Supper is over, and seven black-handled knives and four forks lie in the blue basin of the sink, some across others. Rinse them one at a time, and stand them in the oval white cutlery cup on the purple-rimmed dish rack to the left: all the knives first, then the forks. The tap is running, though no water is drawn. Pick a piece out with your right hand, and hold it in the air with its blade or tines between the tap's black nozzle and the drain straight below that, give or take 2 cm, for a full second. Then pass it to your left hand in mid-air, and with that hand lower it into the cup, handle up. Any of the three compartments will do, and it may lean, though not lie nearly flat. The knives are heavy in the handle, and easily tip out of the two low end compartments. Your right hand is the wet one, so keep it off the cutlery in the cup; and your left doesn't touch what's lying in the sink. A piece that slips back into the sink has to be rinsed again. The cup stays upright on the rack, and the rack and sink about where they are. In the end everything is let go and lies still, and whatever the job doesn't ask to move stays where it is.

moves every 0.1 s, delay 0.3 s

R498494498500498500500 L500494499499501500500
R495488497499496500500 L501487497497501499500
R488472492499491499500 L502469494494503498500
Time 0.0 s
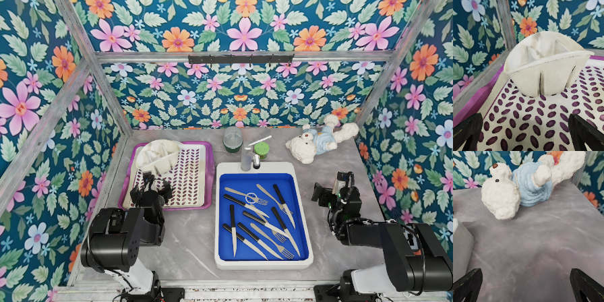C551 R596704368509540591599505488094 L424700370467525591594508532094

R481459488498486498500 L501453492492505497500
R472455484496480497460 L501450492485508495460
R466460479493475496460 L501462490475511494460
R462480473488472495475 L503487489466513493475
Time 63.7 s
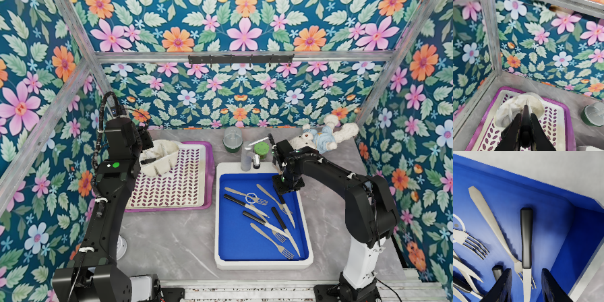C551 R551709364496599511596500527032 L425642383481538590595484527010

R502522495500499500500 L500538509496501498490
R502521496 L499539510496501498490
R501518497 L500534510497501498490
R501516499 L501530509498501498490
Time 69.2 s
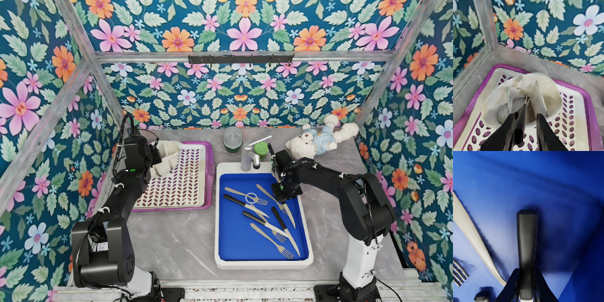C551 R552720361497600509596500528015 L424675391484551585595484528024

R480440488512493516490 L500497501
R480446483511491518490 L500497501
R482458484509491516490 L500497501
R480457486511489517490 L500497501
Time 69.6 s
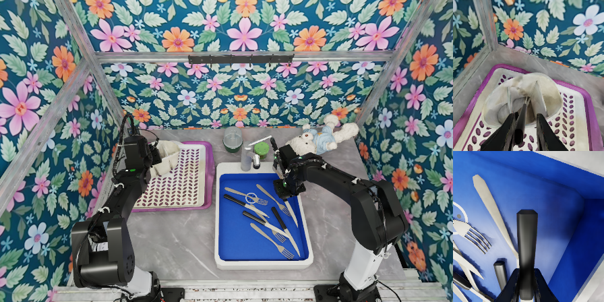C551 R550706359489598516595506531015 L424675391484551585595484528024

R477456486514488520490 L500497501
R474455487518485520490 L500497501
R470453491522483520490 L500497501
R467457498526481517490 L500497501
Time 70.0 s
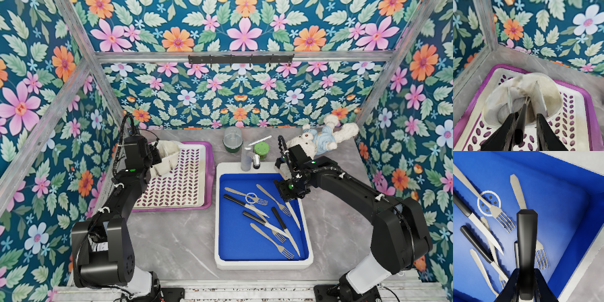C551 R548699353477596519592515538015 L424675391484551585595484528024

R466462501527480515490 L500497501
R466466504528480512490 L500498500
R466466507530480511490
R466466509531481510490
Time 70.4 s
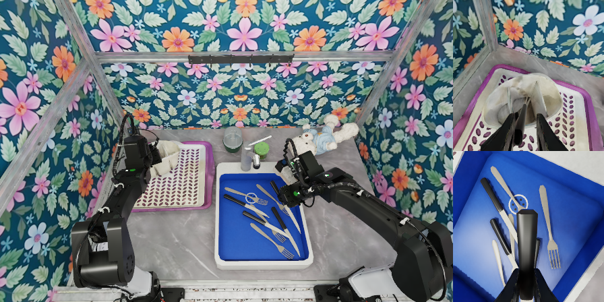C551 R543692347461588528583520553015 L424675391484550585595484528024

R466466510532481510490
R467465513533481509490 L501496497
R467465514534481508490 L501493494
R467465514535482507490 L505484485501501499500
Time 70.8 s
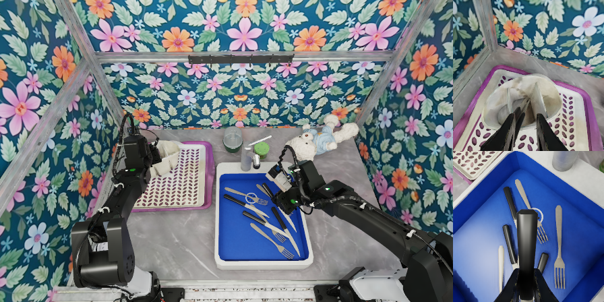C551 R537691346451580536570512570015 L424674391484550585595484528024

R467465514535482507490 L509478477
R469464515534484506490 L518482468501505497500
R471463516533486506490 L526493464500508496500
R474465515529488506490 L530508464498509495500
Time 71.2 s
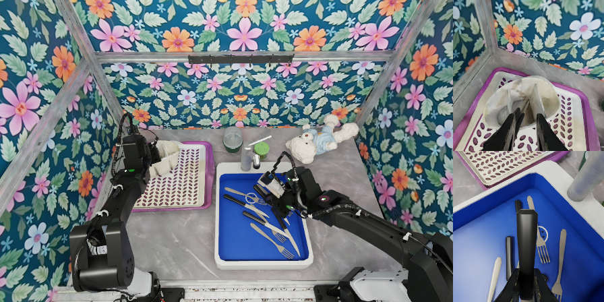C551 R530691346443571542556496583015 L424670389484547586595483527024

R475470513527489506490 L533518465496511494500
R477472512525489505490 L535519467497512494500
R476472511525489505490 L537518465498513494500
R479470510521491506490 L529516474498509494500
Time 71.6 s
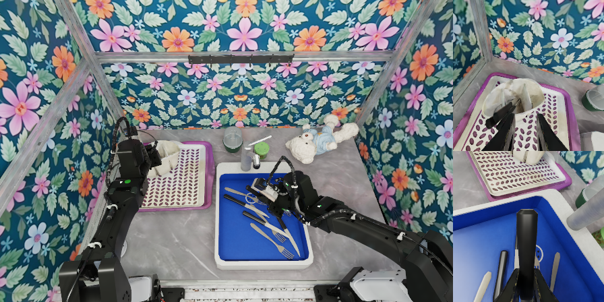C551 R525690348436560548544477587015 L430661380490540591596481519024

R479470509521491506490 L529515475499510494500
R479471508521491506490 L531517475499510494500
R477473507522489506490 L537519470500512493500
R479473505519490506490 L531513476501510494500
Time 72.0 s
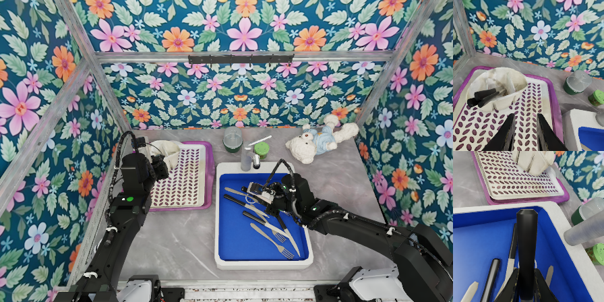C551 R521690350433554550536464586015 L440661371502537593597477507024

R478471505520490506490 L530511479502510494521
R477469505521489506490 L532513479502511493521
R475471504522488506490 L538517475502513493511
R478472503519490506490 L531515479502510494500
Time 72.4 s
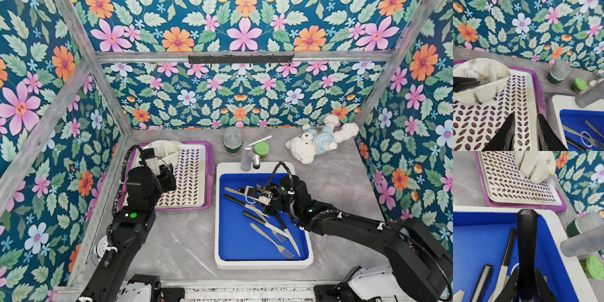C551 R518691351430549552529453584015 L450663362514534593596473495029

R479472502518490507490 L531513481503510494500
R480470503518490507490 L533514482503510494500
R480470503519490507490 L537517479503511493500
R482472502516492507490 L529514484502508494500
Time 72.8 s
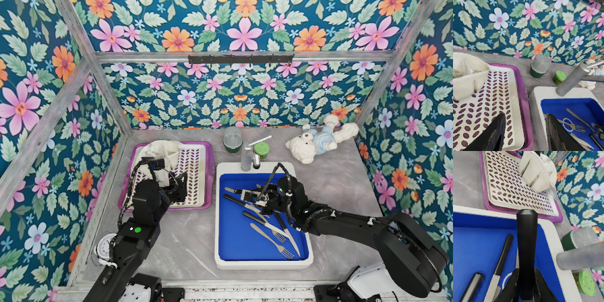C551 R515691352426544551521443579015 L461665355528529592593469481045

R484471501514493507490 L527513486503507494500
R485471501512494507490 L529513487504507494500
R485472500511494507490 L536518484505510494500
R486473500510495507490 L525515489503506495500
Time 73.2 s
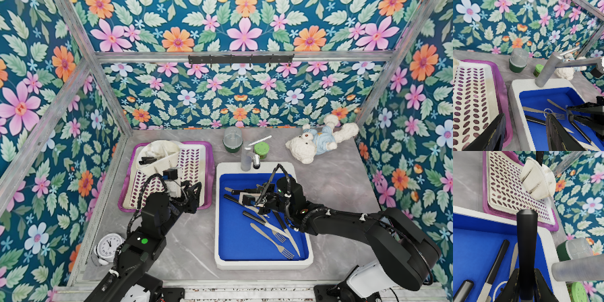C551 R512691353423539551516435574015 L473667349542523588588466467045

R487473500509495507490 L525511492504506494500
R488473499508496507490 L529511493505506494500
R489474499507496507490 L534515490504508494500
R489474499506497507490 L532514498504506495500
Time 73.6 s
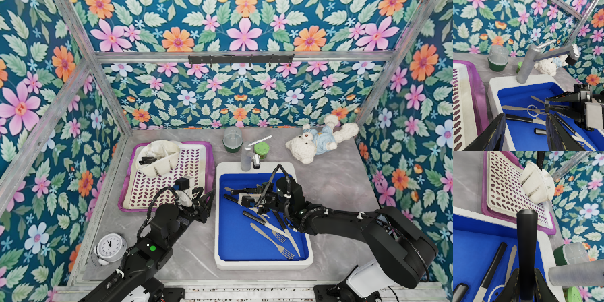C551 R511691354422537550514432572015 L483670343553515583581464454045

R491476500506497506490 L526506506504503494500
R493480501505499505490 L522500510504502494500
R496483502503500504490 L515495507504501494500
R497486503503500503490 L511491509504500494500
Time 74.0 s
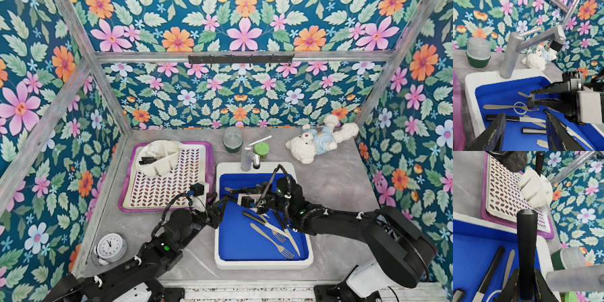C551 R510689353420533549514430570015 L496677342562513577576464446045

R499489503 L509491511503499495500
R500492502 L509496512501499497500
R501497501 L507500510
L505503509
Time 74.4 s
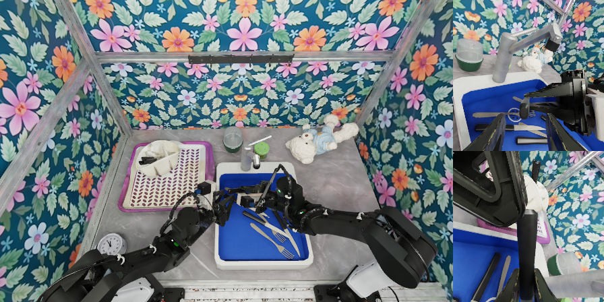C551 R508686353418530549515428568015 L500677344563509577574463443045

R501502501 L504505508
R501502501 L504506508
R501502501 L505506508
R501502500 L504505506
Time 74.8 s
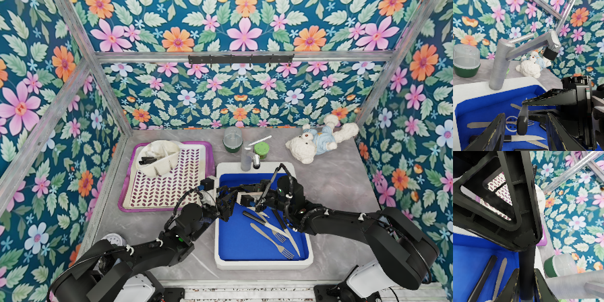C551 R508684353418528550516427567015 L502675347564506577573463443045

L502506504
L500506502
L500506502
L500507502
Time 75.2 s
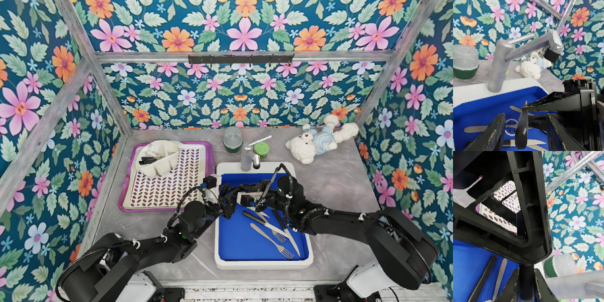C551 R508684353418528550516428567015 L504675349564506577573463442045

L500507502
L499506502
L499504501
L499502501
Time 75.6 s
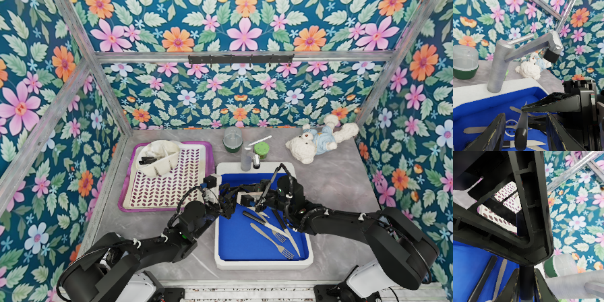C551 R508684353418528550516428567015 L504676349564506577573463443045

hold
hold
hold
hold
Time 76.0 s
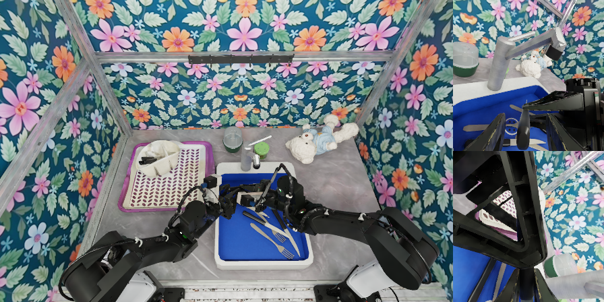C551 R508684353418528550516428567015 L504677350563507577573462443045

hold
L500500500500500500460
L500500500500500500460
L500500500500500500476
L500500499500500500490
L500500499500500500490
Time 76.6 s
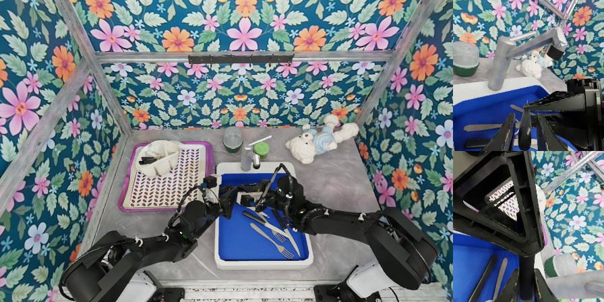C551 R508684353418528550516428567015 L504677350563507577573462444017

L500500499500500500490
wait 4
R500501500499500500519
R500501500499500500519
R500501500499500500516
hold
hold
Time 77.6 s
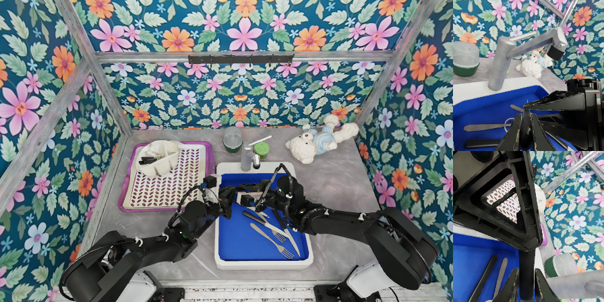C551 R508684353418529550516428567025 L504677350563507577573462444010

hold
R505498497
R511496493
R522497486497502500500 L495497499
R531500481493503500500 L490493498
R524513487485506500500 L479485497499499501490
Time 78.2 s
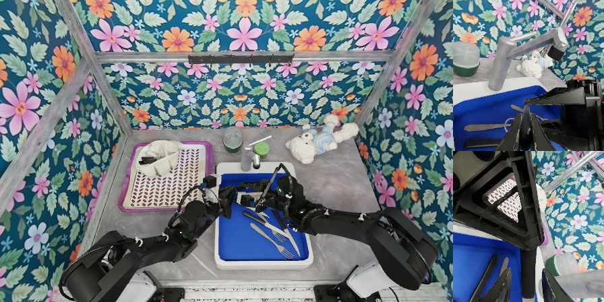C551 R509684353418529549516428568033 L504677350563507577573462444010

R513525495480508500500 L470481497498498502490
R504530499480506499500 L476489496497499503490
R501532503481507499500 L478493499494498505490
R499529506482508499500 L478497503491496508490
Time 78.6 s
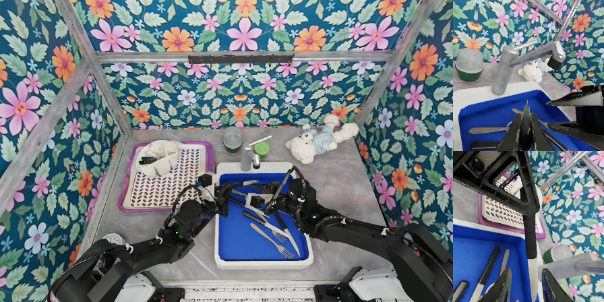C551 R516681349420529552520432571033 L499671350561504579574462445010

R497526508482509500500 L472489507491493508490
R497516508487507500500 L481487505494496506490
R496515507488507501500 L481488506493495506490
R494517506487507501500 L478492508491493508490
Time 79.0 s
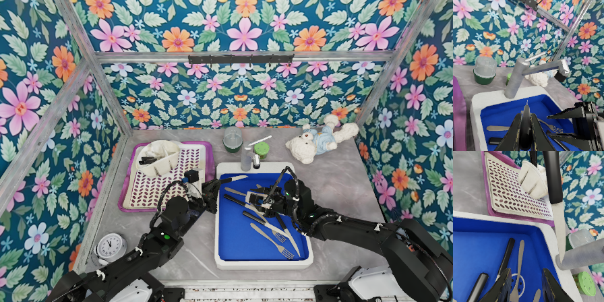C551 R517690350424540550525447581033 L490665350556506583578462450010

R493521507484508501500 L471484511492491508490
R494517505488506500500 L478484507495493506490
R495516506487507500500 L478485507494492507490
R495518506486507500500 L476487508493491508490
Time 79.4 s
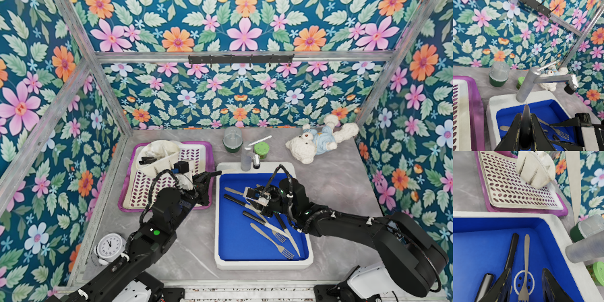C551 R516694352427546550532458585033 L482658353548511587583462459010

R494522507484508501500 L468480512493488508490
R495519504488506500500 L475484509495491507490
R496518503488505500500 L476487509494491507490
R495516503489505500500 L474491511492490508490
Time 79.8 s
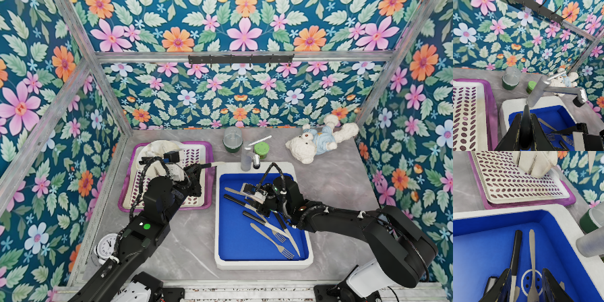C551 R515699354430552549538469587033 L475650356539516591588463468010

R494516505488506500500 L467484514491487509490
R495514503491504500500 L475486510494490507490
R497513502493503499500 L474488510494490507490
R497511501494502499500 L470493512492489507490
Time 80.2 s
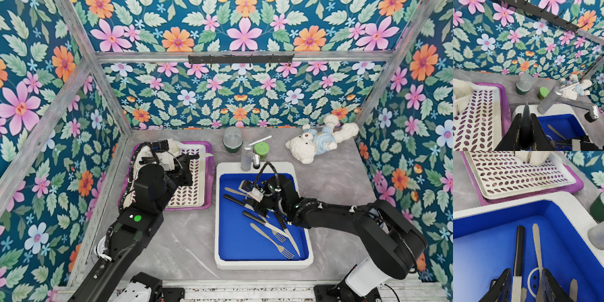C551 R514703355432557546544480588033 L467643359528520594592466480010

R497510502495502499500 L463488516492486508490
R497508501496501499500 L473490511494490507490
R497506501 L472492511494490507490
R497505501 L468496514493489507490
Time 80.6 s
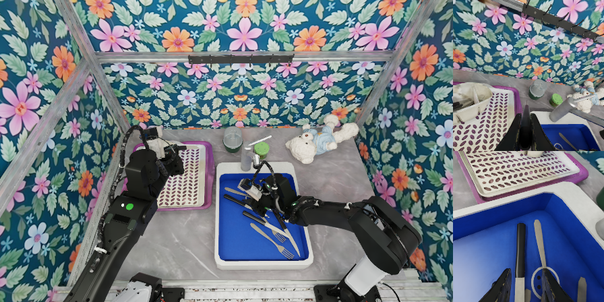C551 R514706356434560545547487587033 L458637364516525596595469493010

R497505501 L460494520493487507490
R497505500 L471496514494490506490
R498505500 L472503514495492506490
R498503499 L471509516495492506490
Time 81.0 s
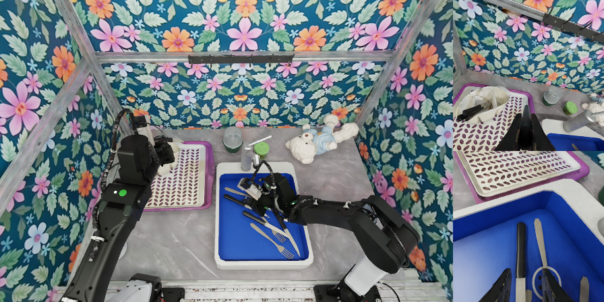C551 R513706356434561544548489587033 L446632369500530595596474508010

L466511520495491506490
L474508518496493505490
L480504515498495504490
L483500513500497504490
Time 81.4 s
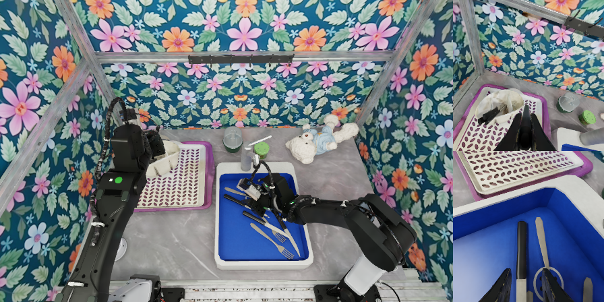C551 R513708356435562543547489587033 L438634373491534594596478517010

L484499513501497504490
L486498513501497503490
L489497512502498503490
L489496511502498503490
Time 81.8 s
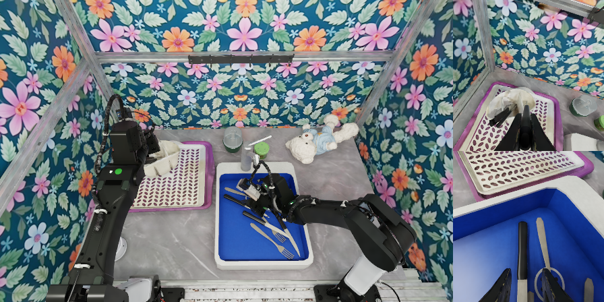C551 R513708356435562543547489587033 L432638377485538591595481524010

L491494509502499503490
L492495508502499503490
L492496508502499503490
L491497509502498502490
